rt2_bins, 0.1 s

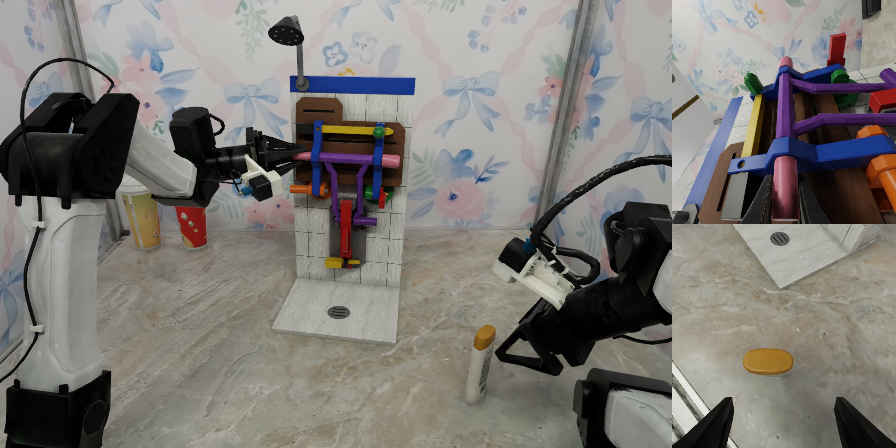R 130 -239 123, 51 47 -72, 72 -69 6, 74. L 431 65 297, 14 -99 9, 25 -5 -97, 15. Camera -317 18 484, 92 -2 -40, -2 -100 1

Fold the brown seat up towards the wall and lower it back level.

0 128 128 128 129 128 128 49 128 128 128 128 128 128 229
